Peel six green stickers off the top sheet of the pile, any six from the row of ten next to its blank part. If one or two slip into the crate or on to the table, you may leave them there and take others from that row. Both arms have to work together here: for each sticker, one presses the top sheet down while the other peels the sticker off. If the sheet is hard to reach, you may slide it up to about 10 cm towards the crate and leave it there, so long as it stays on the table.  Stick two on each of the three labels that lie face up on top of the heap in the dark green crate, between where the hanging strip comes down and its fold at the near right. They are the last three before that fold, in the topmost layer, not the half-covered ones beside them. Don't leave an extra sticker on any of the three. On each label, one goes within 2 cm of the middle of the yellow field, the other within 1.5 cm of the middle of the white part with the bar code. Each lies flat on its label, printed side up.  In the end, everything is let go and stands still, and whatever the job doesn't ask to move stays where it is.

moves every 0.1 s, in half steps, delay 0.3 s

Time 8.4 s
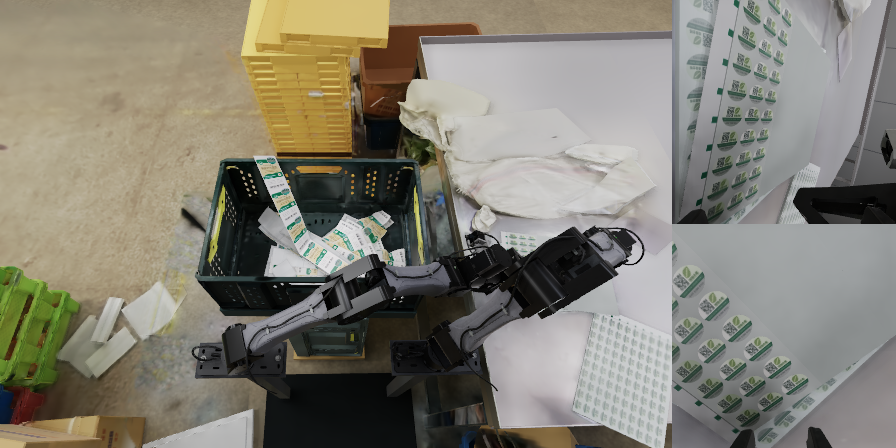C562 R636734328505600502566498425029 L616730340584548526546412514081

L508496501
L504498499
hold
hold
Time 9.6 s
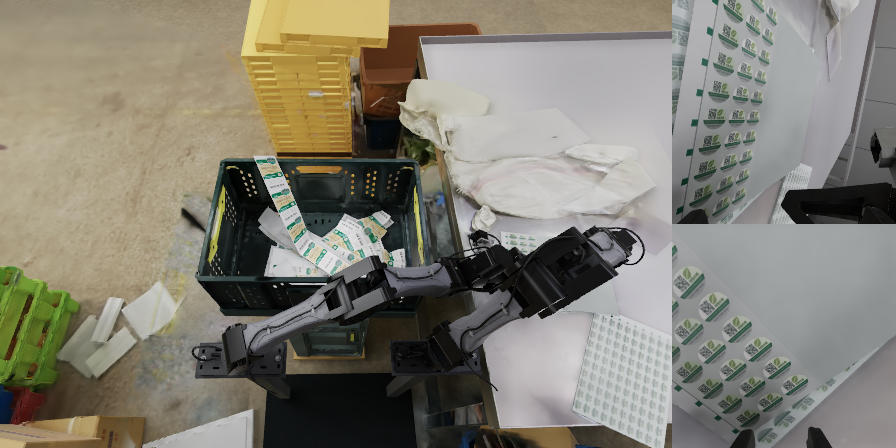C562 R636734328505600502566498425029 L618728340586544526542410513081

R502540490 L510534500497500507500
R499532492 L508538501497500509500
R497524492 L506536501496500511500
R495522491 L506534501496500511500
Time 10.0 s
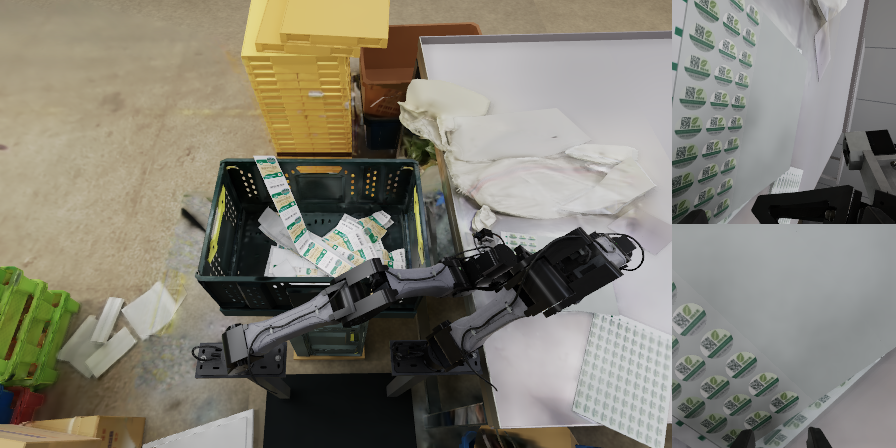C562 R638739327505600502564498424029 L622727341588540527538408512081

R491520491 L504534499496500511500
R489520492 L502536500496500511500
R489518494 L498546498496500511500
R489516494 L495554497496500511500
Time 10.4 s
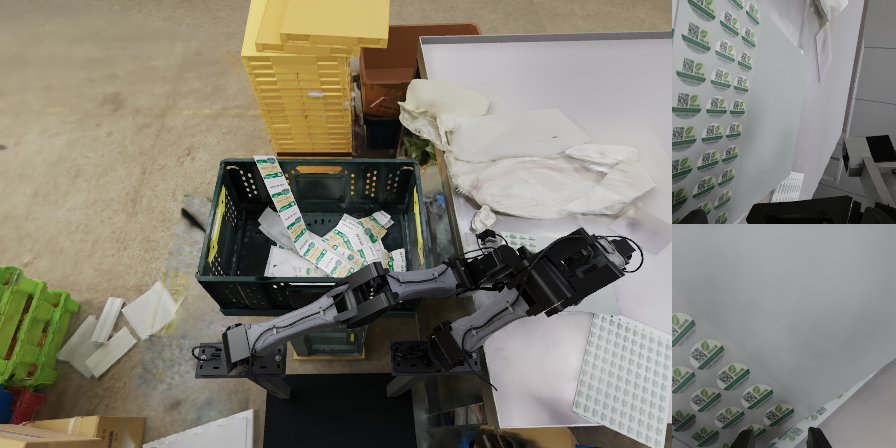C562 R639741327506600503565498424029 L625729342588540527538408512081

R489516494 L491558495496500511500
R489516494 L491552495496500511500
R491514493 L493540497497500509500
R495508495 L495532497497500507500
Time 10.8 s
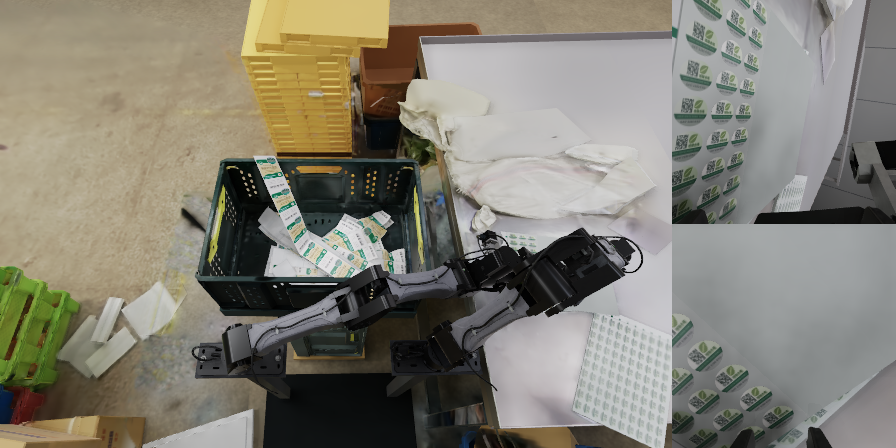C562 R639741327506600503565498424029 L626733342587540527539409512081

L496530499
L496530499
L496532499
L495530497
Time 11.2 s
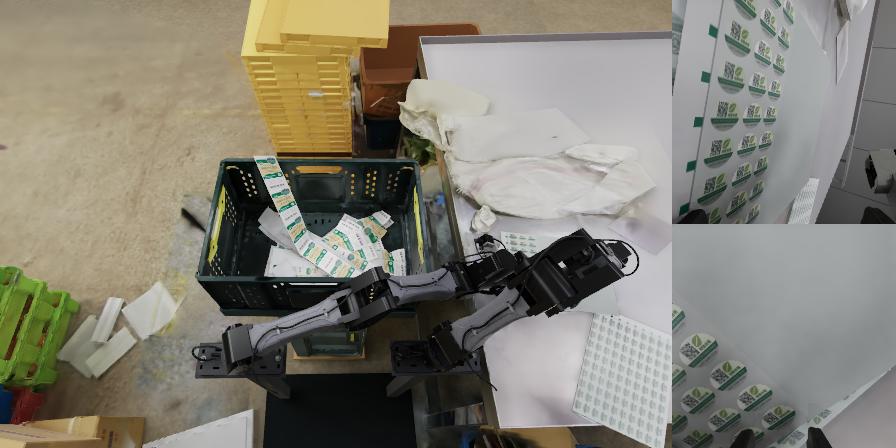C562 R638743326505600502565498424029 L626738342587542526541409512081

L493528497
L493530497497500507500
L493530497497500507500
L493528497497500507500
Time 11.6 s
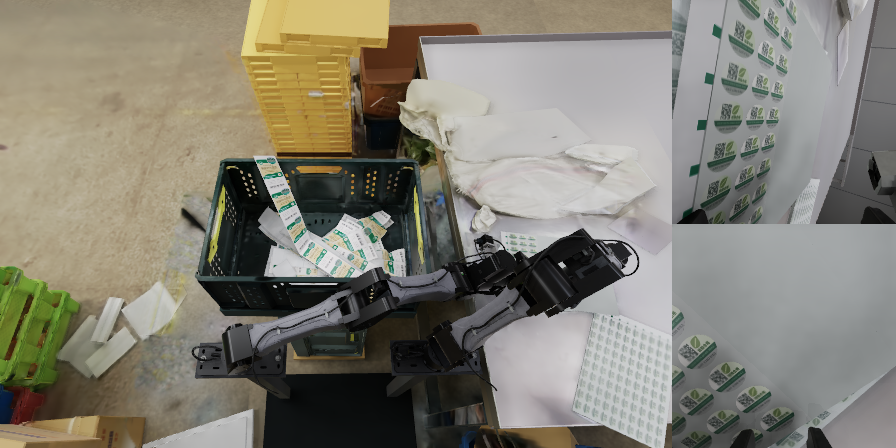C562 R638743326505600502566498425029 L626738342587542527540409512081

L493528497497500507500
L491528497497500507500
L491528497497500507500
L493528497497500507500
L493526497497500507500
L493526497499500506500
L493526497
L493526497
L493526497497500507500
L493526497
L493524497
L493524497
L494524499
L493524497
L493524497
L493524497
L493524497
L493524497
L493524497
R495508497499500504500 L493524497
R493516495 L493524497
R491518493497500507500 L493524497
R489524494497500509500 L493524497
R489526496497500509500 L494522499
R489526496495500509500 L493524497
R491524497497500507500 L493524497
R491522497497500507500 L493524497
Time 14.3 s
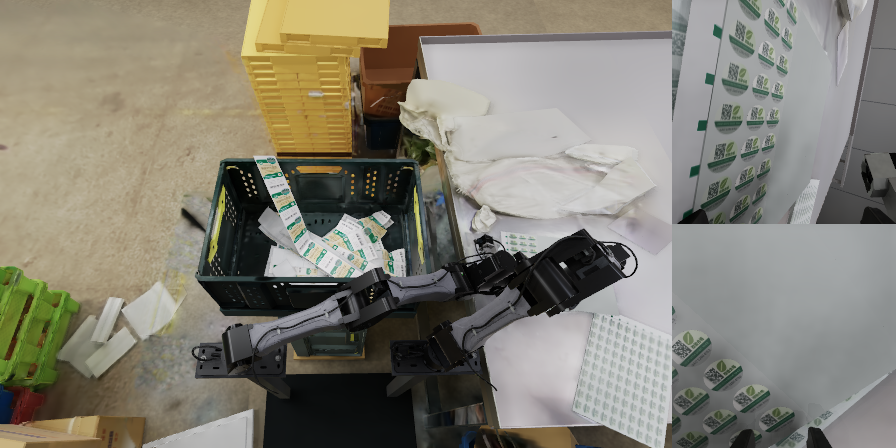C562 R637745325503600501565499424029 L626738342587542527540409512081

R494516499497500507500 L493524497
R494514499 L493524497
R496510499 L493522497
R498508500 L493524497
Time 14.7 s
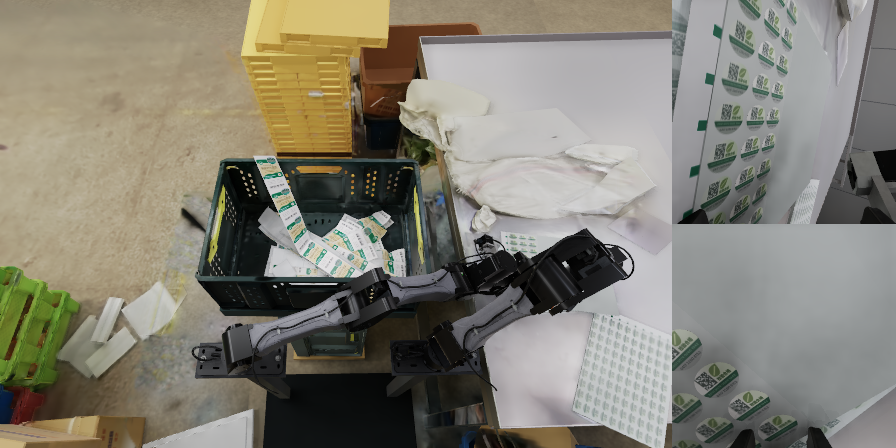C562 R636747324500600500565500424029 L626738342587542527540409512081

R498506500 L493522497
R498506500 L493524497
R498506500 L493522497
R498504500 L493522497
L493522497
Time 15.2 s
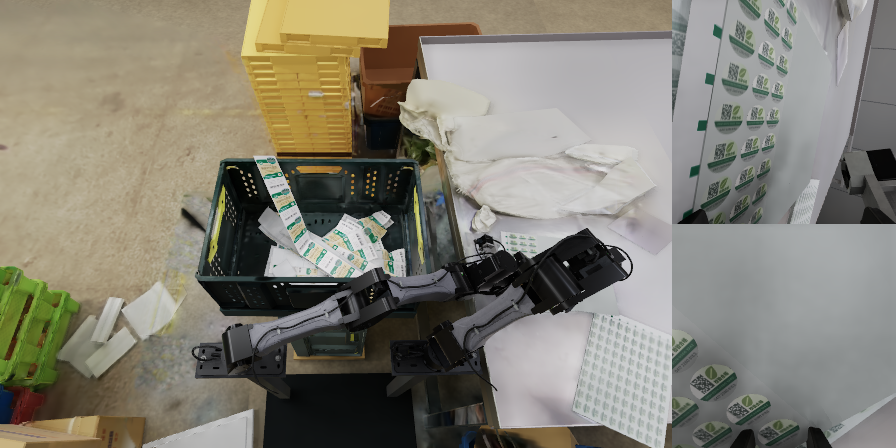C562 R636748324500600499565500424029 L626738342587542527540409512081

L493522497
L493522497
L493522497
L493522497
R498502500500498500495 L493522497
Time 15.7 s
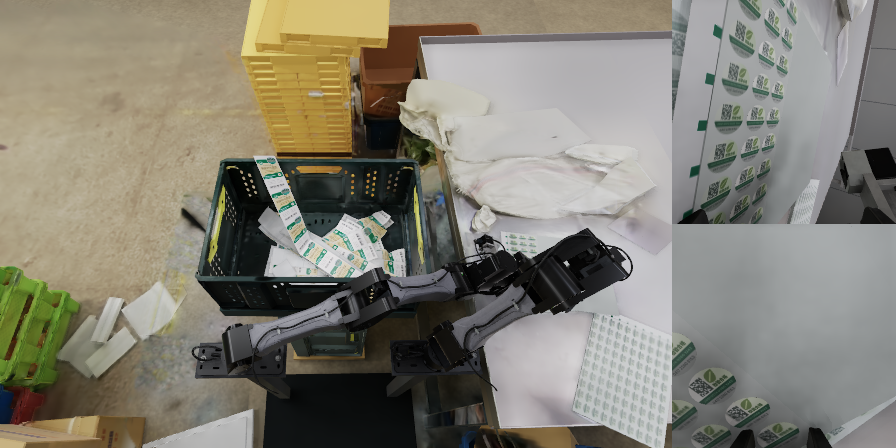C562 R636748324499600499565500424029 L626738342587542527540409512081

R498502500500500500495 L493522497
R498502500500500500495 L493522497
R496502501502500502495 L493522497
R496502501502500502495 L494522499
R496502503502500502495 L493522497
R497502505502498502495 L493522497
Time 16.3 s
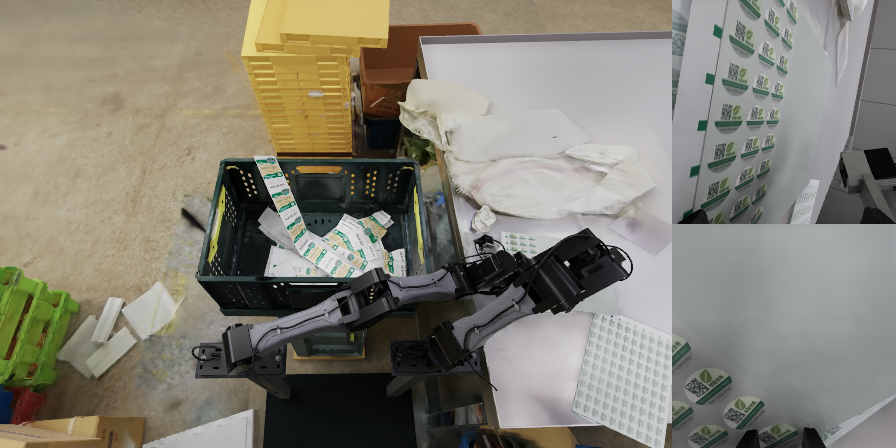C562 R636748324500600498565499424022 L626738342587541527540409512081

R497502505502500502495 L493522497
R496502503502500502495 L493522497
R496502503502500502495 L493522497
R496502503502500502495 L493522497
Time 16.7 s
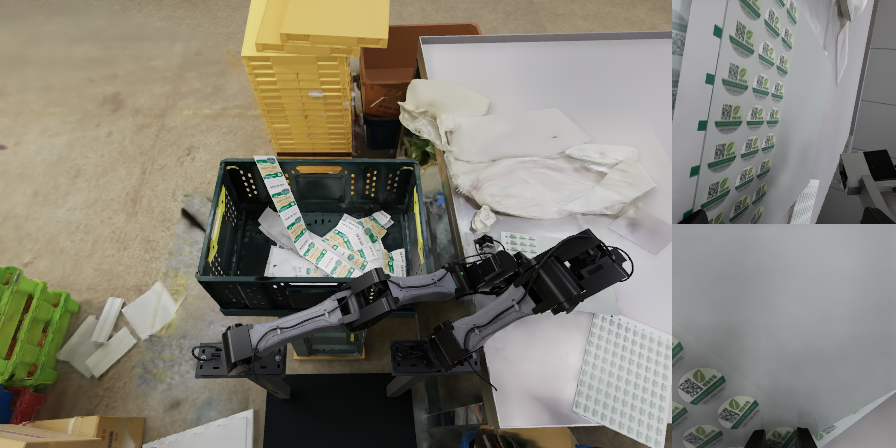C562 R637748323500600498565499424016 L626738342587541527540409512081

R497502505502498502508 L493524497
R494502503 L493522497
R496502503 L493522497
R496502503 L493522497
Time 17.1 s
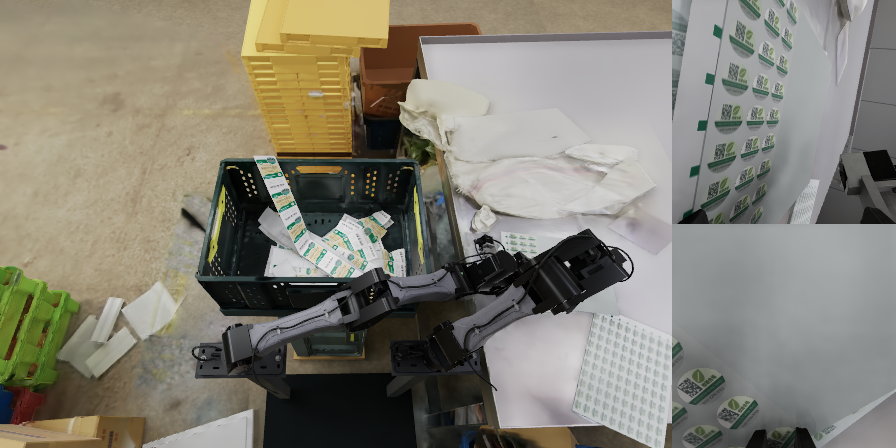C562 R637748323500600498565499424016 L626738342587541527540409512081

R496502503 L493522497
R496502503 L494522499
R496502503 L493522497
R496502503 L493522497
R496502503 L493522497
R496502503 L493522497
R496502503 L493522497
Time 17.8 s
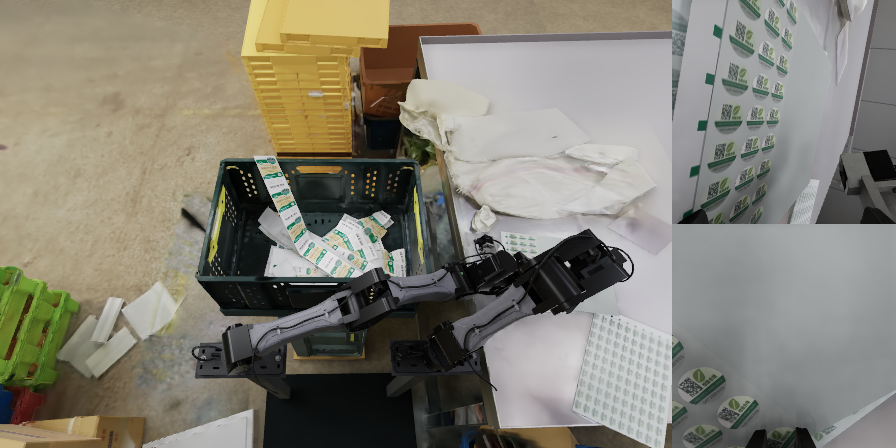C562 R637748323500600499565499424016 L626738342587541527540409512081

R496502503 L493522497
R496502503 L493522497
R496500503 L493522497
R501490506502500498500 L493522497
R507478507505502493500 L493522497
R511466508506502489500 L493522497
R516454512508500485500 L493522497
R518450511508500485500 L493522497
R526446512505502483500 L493522497
R533448505501502480500 L493522497
R536448498499502478500 L493522497
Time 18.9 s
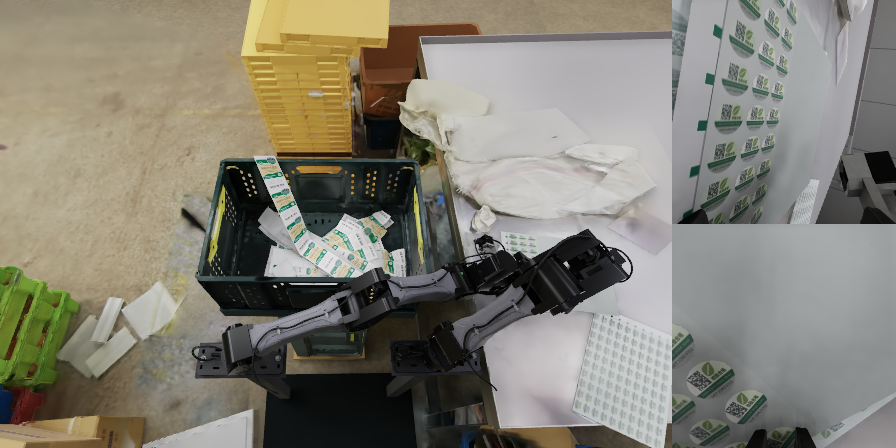C562 R635748324498600502565503424016 L626738342587541527540409512081

R538448494497502478500 L493522497
R537450492497502478500 L493522497
R537452492495502479500 L493524497
R537452492495502479500 L493522497
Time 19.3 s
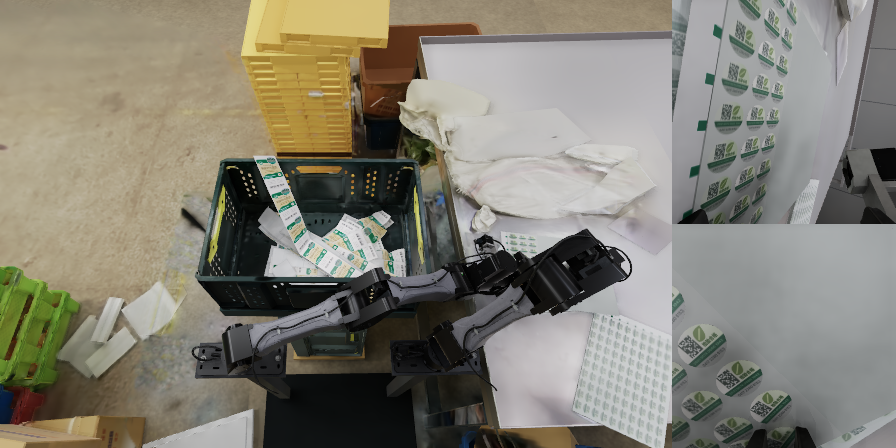C562 R634748326497600505566506425016 L626738342587541527540409512081

R535458491495502481500 L493522497
R529468490494502485500 L493522497
R523482490492502489500 L493522497
R517492493495502493500 L493522497
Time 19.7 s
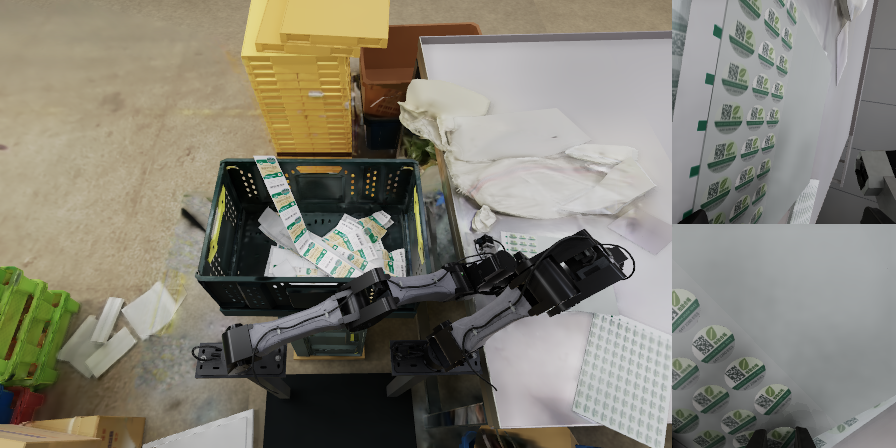C562 R636744327502600506566504425016 L626738342587541527540409512081

R514494498497502494500 L493522497
R510496500 L493522497
R509496503 L493522497
R505498503 L493524497
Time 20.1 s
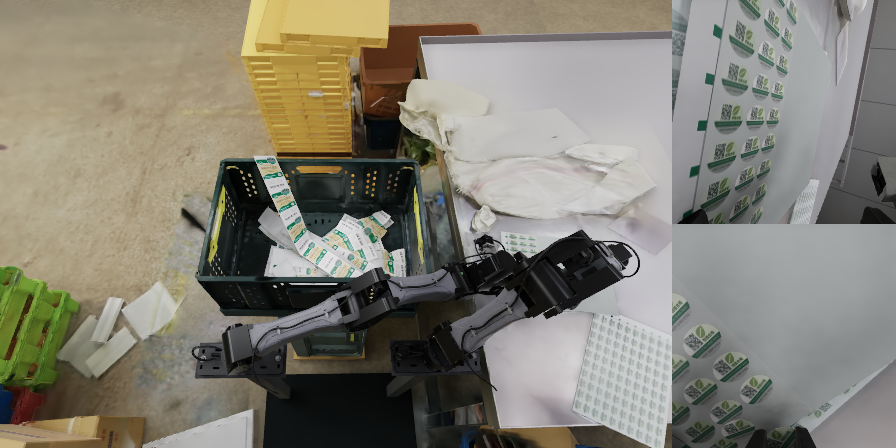C562 R638742325505600503566499425016 L626738342587541527540409512081

L493522497
L493522497
L493522497
R504488499 L496504499498502502500
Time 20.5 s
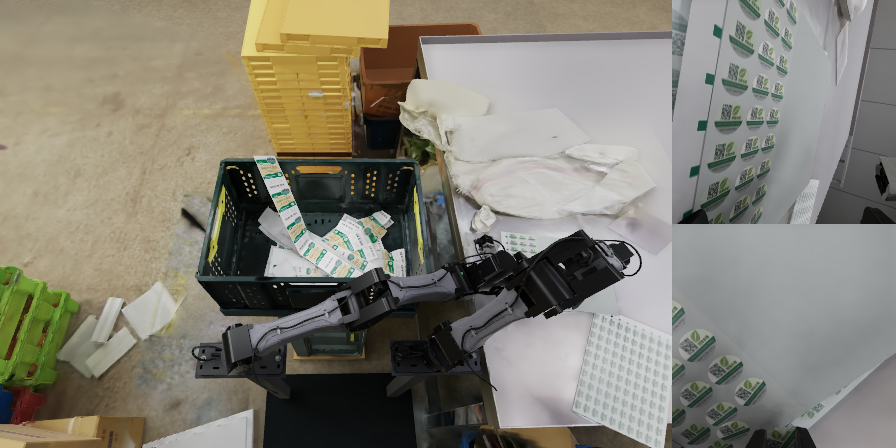C562 R638742325506600503566498425016 L626738342587541527540409512081

R508478499 L498486500500502500500
R510468497 L498458502500500498500
R506466497 L499428504501500496500
R501472494 L501408508
R498474490 L498380510503500493500
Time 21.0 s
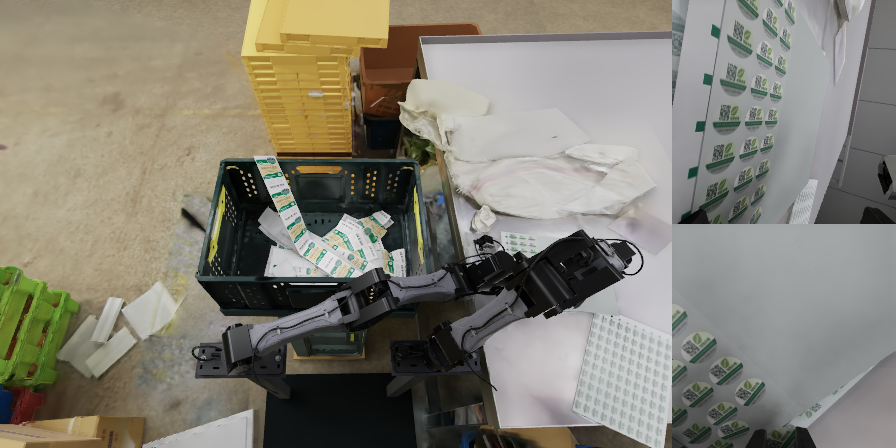C562 R640739326508600503566497425016 L626738342587540527538408512081

R500472488 L492350515503500491500
R498478488 L494352515502500490500
R497486490 L502354514504500485500
R493496491 L512352512507500479500
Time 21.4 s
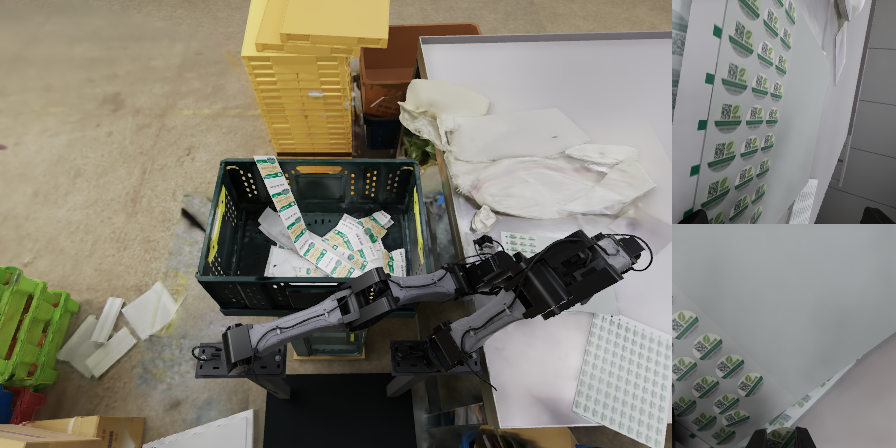C562 R641735326508600503565497424016 L625738342587542527540409513081

R493500493 L514352512507500479500
R495500495 L512352512507500479500
R495500495 L512352514507500477500
R497500494 L516354512509502476500
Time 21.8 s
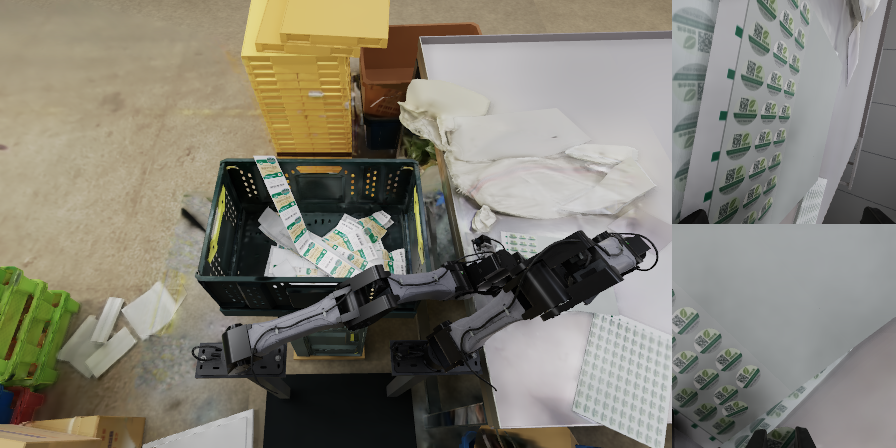C562 R642733325508600503565497424016 L624739342585546526544411514081

L518358513508502474500
R500494498 L516358514508500474500
R502480500 L502356514509500476500
R504464499 L489362508507502481500
